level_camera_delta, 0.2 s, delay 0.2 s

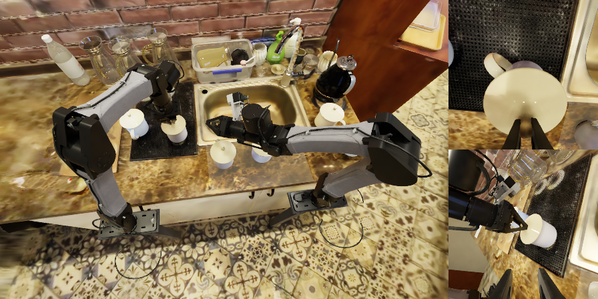R -45 558 384, -83 31 47, 51 77 39, 30. L -210 629 444, -1 100 9, 98 -1 20, 12. Camera 761, -1 89 45, 100 1 0

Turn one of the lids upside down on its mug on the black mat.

R488479507504502507499 L529456508509491474488
